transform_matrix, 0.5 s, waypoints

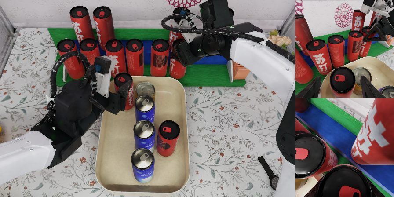R 501 -104 149, 51 41 -75, 63 -77 1, 55. L 370 84 178, 86 -43 -26, -45 -89 0, 66. Camera -5 8 700, 52 -1 -86, 0 -100 1
right matrix: 0.578 0.634 0.514 0.501 0.480 -0.773 0.414 -0.104 0.660 0.008 -0.751 0.149; gripper: 0.055
left matrix: 0.239 -0.448 0.862 0.370 -0.115 -0.894 -0.433 0.084 0.964 0.005 -0.265 0.178; gripper: 0.066

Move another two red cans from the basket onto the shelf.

right matrix: 0.577 0.634 0.514 0.502 0.479 -0.773 0.415 -0.104 0.661 0.007 -0.750 0.149; gripper: 0.066
